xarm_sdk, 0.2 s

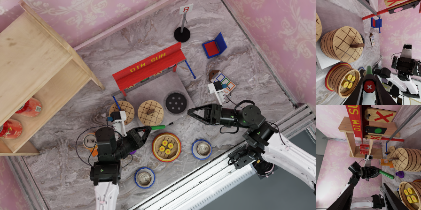R 245 -128 253, 62 78 -4, 5 -8 -100, 57. L 277 32 192, 12 -86 -50, -10 -51 85, 21. Camera 186 39 1144, 15 -9 -98, -51 -86 0
right.set_servo_cartesian([245.2, -128.5, 252.9, -92.1, -5.2, -38.4])
right.set_gripper_position(512)
left.set_servo_cartesian([277.5, 32.0, 191.7, 120.4, -8.6, 3.0])
left.set_gripper_position(192)

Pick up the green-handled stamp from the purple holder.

right.set_servo_cartesian([246.3, -130.3, 258.3, -90.5, -6.0, -39.8])
right.set_gripper_position(501)
left.set_servo_cartesian([286.1, -3.0, 235.0, 101.3, -0.5, 7.5])
left.set_gripper_position(83)
